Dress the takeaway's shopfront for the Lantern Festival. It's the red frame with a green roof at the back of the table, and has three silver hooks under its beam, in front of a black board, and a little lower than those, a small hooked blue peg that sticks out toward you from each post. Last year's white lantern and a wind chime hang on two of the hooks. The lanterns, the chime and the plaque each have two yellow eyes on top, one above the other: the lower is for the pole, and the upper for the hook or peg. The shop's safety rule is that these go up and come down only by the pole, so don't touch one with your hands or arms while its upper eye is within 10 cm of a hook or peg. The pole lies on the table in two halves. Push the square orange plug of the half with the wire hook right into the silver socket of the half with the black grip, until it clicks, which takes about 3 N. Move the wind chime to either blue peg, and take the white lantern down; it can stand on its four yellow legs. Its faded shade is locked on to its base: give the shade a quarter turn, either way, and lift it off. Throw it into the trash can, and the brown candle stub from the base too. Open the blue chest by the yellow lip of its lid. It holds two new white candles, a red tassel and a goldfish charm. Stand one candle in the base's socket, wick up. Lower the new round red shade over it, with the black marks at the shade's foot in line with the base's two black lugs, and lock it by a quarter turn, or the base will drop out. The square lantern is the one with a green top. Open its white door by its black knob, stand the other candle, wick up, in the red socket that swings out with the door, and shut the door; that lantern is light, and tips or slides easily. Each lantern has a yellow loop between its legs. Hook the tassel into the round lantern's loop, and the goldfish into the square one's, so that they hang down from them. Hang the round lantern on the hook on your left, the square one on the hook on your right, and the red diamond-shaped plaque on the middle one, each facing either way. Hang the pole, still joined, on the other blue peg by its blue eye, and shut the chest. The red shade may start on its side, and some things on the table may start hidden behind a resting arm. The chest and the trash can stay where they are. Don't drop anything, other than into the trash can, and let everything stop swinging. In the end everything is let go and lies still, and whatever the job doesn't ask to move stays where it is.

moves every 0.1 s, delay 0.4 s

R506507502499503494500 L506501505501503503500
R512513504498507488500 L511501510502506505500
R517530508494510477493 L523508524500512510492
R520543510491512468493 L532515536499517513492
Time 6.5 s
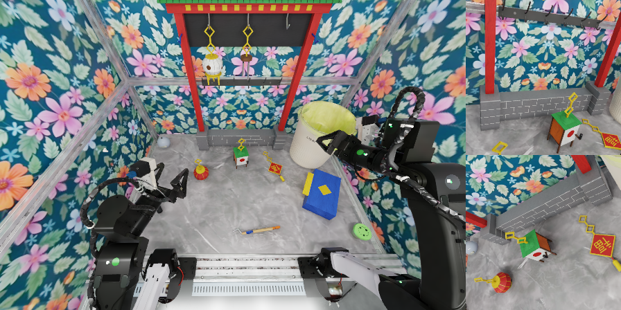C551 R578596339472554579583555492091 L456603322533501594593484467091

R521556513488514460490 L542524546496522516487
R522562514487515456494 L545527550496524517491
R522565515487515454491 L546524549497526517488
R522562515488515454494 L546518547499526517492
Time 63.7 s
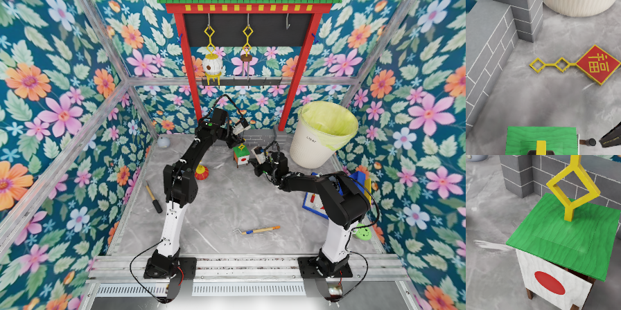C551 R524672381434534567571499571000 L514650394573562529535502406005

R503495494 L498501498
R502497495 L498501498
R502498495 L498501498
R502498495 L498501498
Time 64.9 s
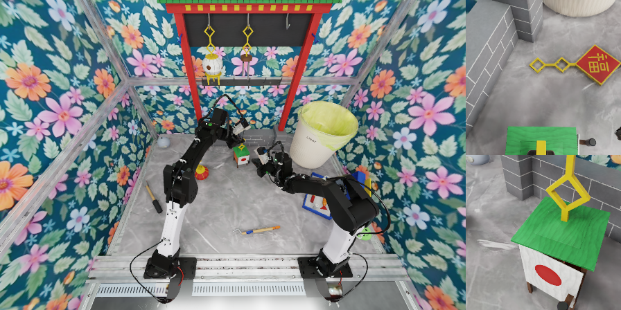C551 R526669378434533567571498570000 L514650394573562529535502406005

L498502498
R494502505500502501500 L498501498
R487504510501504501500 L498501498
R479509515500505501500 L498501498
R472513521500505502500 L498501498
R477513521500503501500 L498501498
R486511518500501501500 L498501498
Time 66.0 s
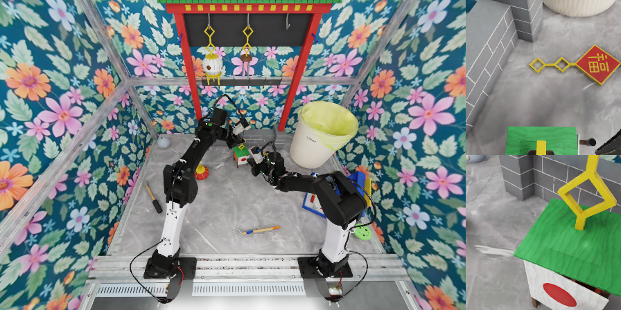C551 R520672382435534568572498569000 L514650394573562529535502406005

R498511512 L498501498
R498511509 L498501498
R497511509 L498501498
R497511509 L498501498
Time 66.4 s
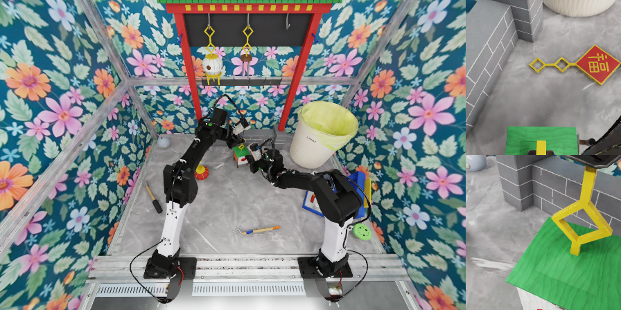C551 R518670385434531568571498570000 L514650394573562529535502406005

R497511505 L498501498
R495511501500500499500 L498501498
R500510497 L499501497
R506509495 L499501497
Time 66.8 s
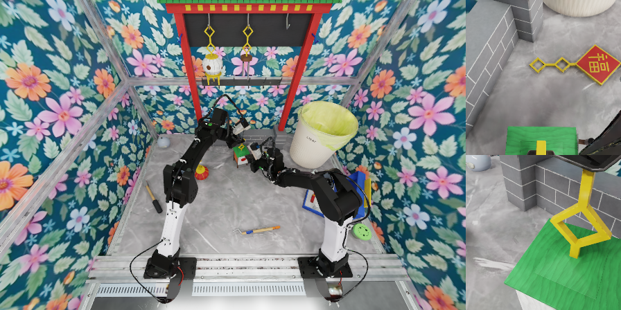C551 R518670386432532566569499572000 L514650394573562529535502406005

R512507491 L499501497
R513504487 L499501497
R514494488 L499501497
R513487489 L499501497
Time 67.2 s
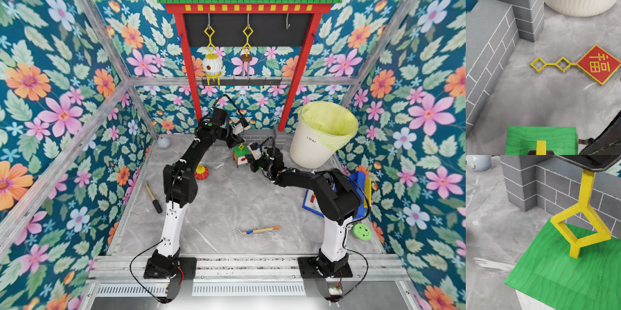C551 R518670386432532566569499572000 L514650394573562529536502407005

R510486492503501501500 L499501497
R507486494503501501500 L498501498
R506487494503500501500 L498501497
R507488494 L499501497
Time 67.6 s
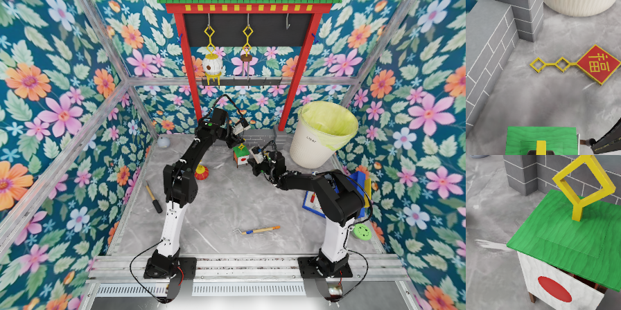C551 R522674382433535565569500572000 L514650394573562529535502406005

R508488493 L499501497
R508488493 L498501497
R505489494 L499501497
R502491496 L498502497
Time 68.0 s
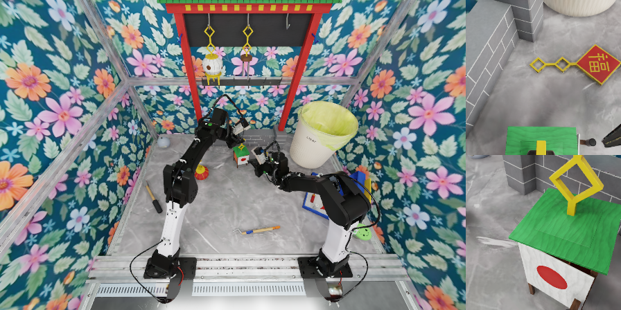C551 R524672380433535566570499571000 L514650394573562529535502406005

R500493497 L498502497
R500494497 L498502497
R500494497 L498502497
R500494497 L499502497
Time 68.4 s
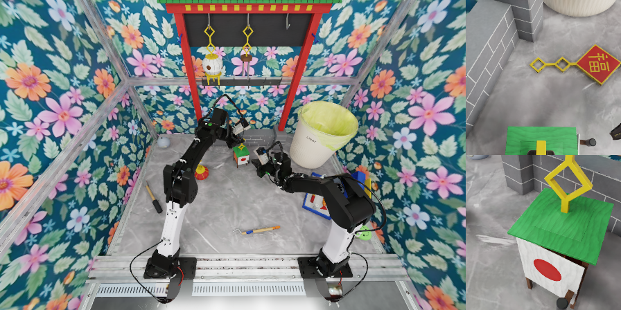C551 R526671379434534566570499571000 L514650394573562529535502406005

R500494498 L499501497
R500493499 L499502497
R500495500 L498501497
R500497501 L498502498
L499502497
L498501497
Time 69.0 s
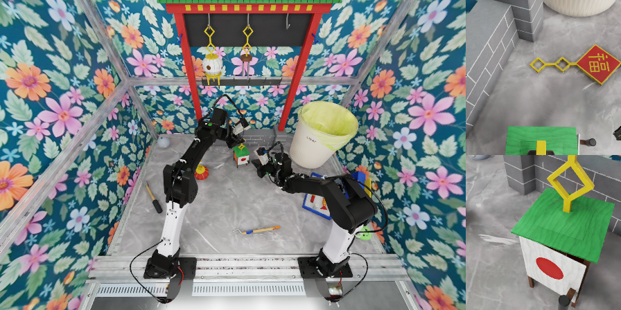C551 R526670378433534566570499571000 L514650394573562529535502406005

L499501497
L499502497
R495503505500503500500 L498502497
R489505509500505501500 L498502497
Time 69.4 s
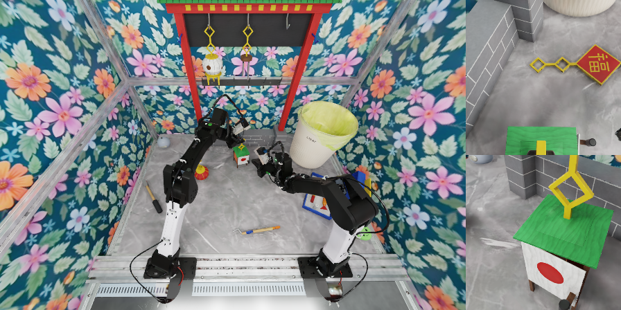C551 R526669378433533566570498572000 L514650394573562529535502406005

R484511516499509500500 L498501497
R481517521497511500500 L499501497
R483520519496510500500 L498501497
R490520512493515498500 L498501497
R496518507491521496500 L498501497
R492512506491519496500 L498501497
R491510505492515497500 L499502497
